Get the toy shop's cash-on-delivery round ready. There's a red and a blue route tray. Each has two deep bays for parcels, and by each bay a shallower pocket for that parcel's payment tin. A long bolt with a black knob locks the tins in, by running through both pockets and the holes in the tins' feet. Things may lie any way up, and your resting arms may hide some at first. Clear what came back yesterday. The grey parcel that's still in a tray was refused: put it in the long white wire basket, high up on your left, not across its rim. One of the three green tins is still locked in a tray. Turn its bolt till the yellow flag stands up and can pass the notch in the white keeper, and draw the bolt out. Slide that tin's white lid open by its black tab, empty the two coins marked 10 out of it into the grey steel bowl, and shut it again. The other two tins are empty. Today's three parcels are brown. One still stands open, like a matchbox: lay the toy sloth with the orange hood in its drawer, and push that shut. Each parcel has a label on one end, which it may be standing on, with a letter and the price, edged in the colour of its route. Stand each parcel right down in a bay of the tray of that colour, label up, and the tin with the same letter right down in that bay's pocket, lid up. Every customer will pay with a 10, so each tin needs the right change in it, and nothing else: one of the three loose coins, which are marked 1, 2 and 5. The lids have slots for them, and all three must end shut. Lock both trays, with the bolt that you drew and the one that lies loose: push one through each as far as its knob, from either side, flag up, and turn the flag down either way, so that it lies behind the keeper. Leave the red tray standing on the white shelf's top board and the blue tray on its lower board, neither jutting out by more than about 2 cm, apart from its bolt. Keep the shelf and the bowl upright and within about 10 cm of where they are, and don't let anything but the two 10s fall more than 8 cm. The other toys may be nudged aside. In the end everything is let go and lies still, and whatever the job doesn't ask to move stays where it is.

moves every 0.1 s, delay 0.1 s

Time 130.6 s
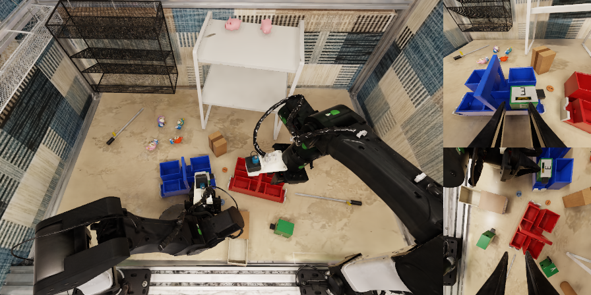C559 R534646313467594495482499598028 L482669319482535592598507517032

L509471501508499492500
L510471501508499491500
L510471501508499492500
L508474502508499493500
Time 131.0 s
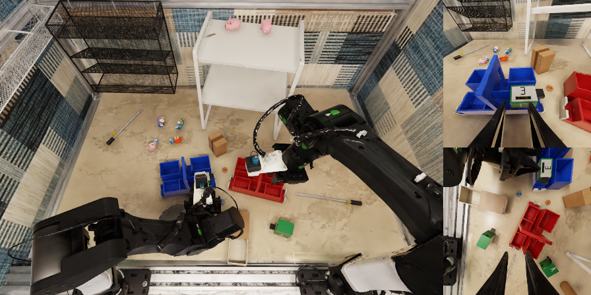C559 R534646313467594495482499598028 L483667319484535592599504516032

L503482502506498496500
L499491501504498499500
L499496501
L500498501
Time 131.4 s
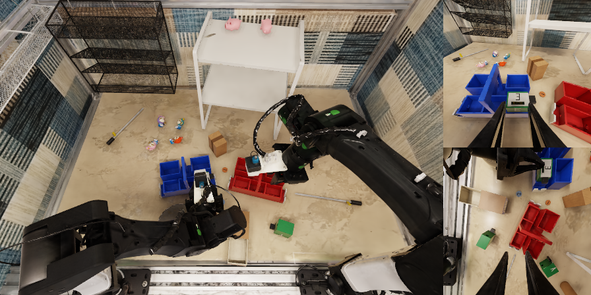C559 R534646313467594495482499598028 L484663319483531594598500517032

hold
hold
hold
hold
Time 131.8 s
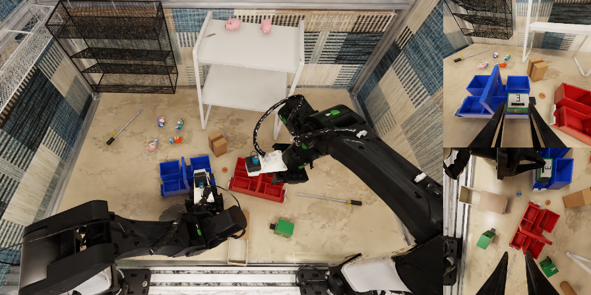C559 R534646313467594495482499598028 L484662319483530594598499518032

hold
R504498499500508500500 L504502493498500502500
R508495498499517500500 L507503487497501504500
R517489493499530501500 L525499475495503504500
R526483488499541501500 L536500466494505506500
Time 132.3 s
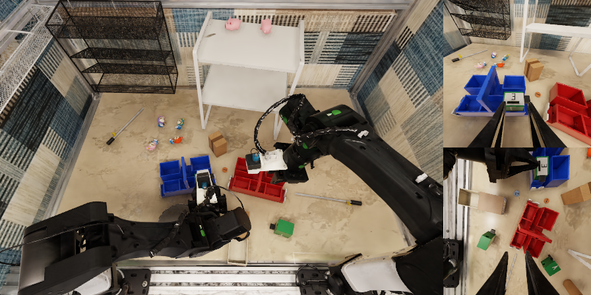C559 R535645313466594497494501600028 L490659316486531594599497516032

R533478484500548501500 L550501458493508506500
R536477483500552501500 L552503454493509507500
R539480482499553501500 L554507450492511506500
R540483481498554501500 L559510449491513504500
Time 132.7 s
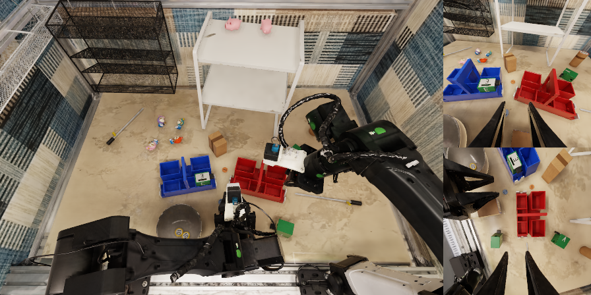C559 R544637309465593514534499594028 L510655304498534594600495504032

R540484482498554501500 L560519446489517505500
R540484482498554501500 L561526445488520507500
R538484484499550501500 L557538452488522508540
R536484485500547501500 L555546459489524508540
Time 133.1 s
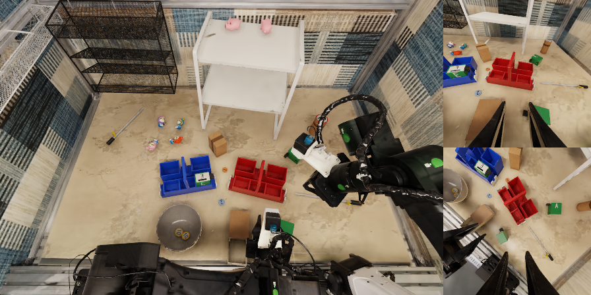C559 R555629302475592531579501562028 L535656285518541589598492483051

R527484491502534501500 L536547476491519509521
R519484496504523500500 L522544488493513508500
R511488500504514500500 L510532494495508507500
R507493502504508499500 L503526497496505506500
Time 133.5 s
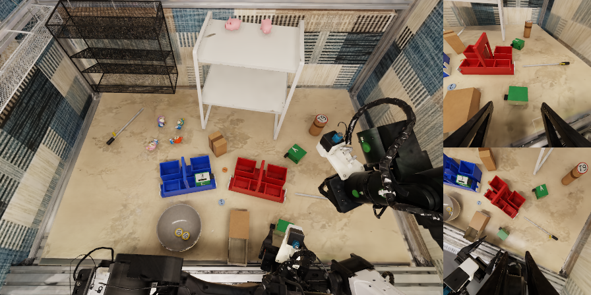C559 R561626299482592536592503540028 L544664280528546584595495471072

R505495503504505499500 L498523498497503506500
R504495503504503499500 L496522499497502506500
R504495503504503499500 L495522499497502506500
R503495503504502499500 L495522499497501506500
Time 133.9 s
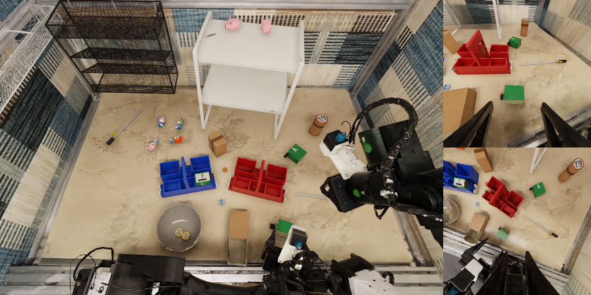C559 R561626299483592536593503536028 L546665279530547583595495468072

R503495503504502499500 L495520499498501505500
R502496503503501500500 L496514499498501504500
R501497503 L497506500
R499498503
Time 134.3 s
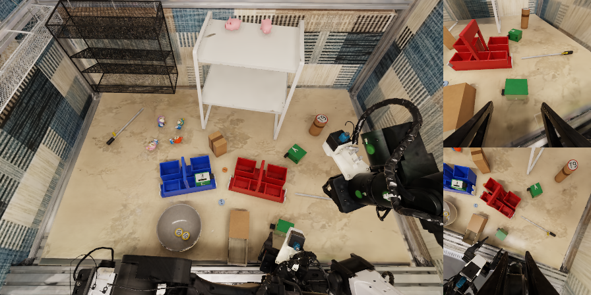C559 R562625299485591538594501535028 L544670278529551581594499467072

R499498503 L500498501
R499498502 L500498501
L500498501
L500497501
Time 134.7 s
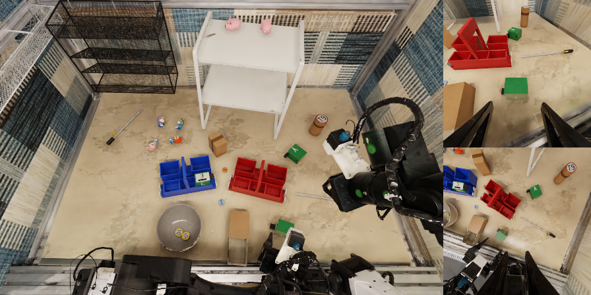C559 R562624300485591540594501535028 L544671278529551581594499467072

L500498501
L500498501
L500498501
L500498501
L500498501
L501498502
L503499503501500499500
L505501508
L507503511
L509508515501500497500
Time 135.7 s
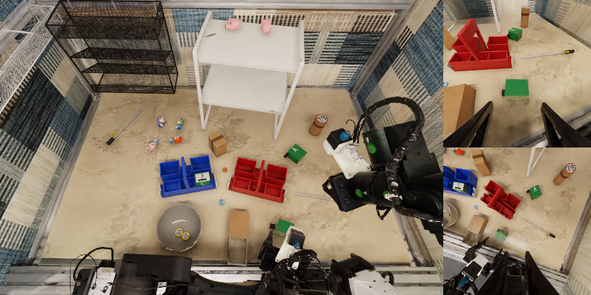C559 R562624300485591539594501535028 L545670280529551581594500467072

L510512516
L509514510
L507516508
L506516506
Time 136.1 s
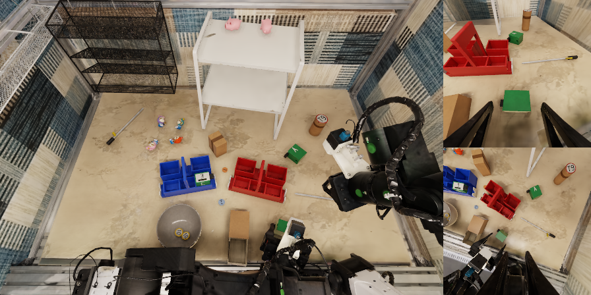C559 R562624300485591539594501535028 L546672285529549582595498468072

L505515506
L504514505
L503514504499500500500
L503514504
